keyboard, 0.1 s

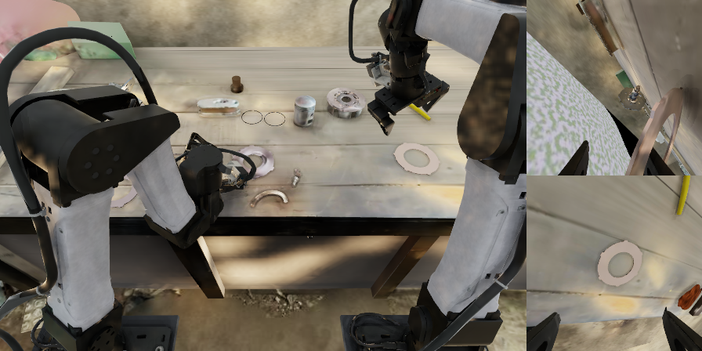R 301 425 498, 36 93 13, 85 -38 36, 91. L -160 480 474, -31 15 94, -46 84 -28, 44. Camera 559, 0 78 63, 100 0 0

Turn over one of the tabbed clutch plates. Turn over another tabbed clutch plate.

L> a3 r5 s5 i1 q2 l3 z11
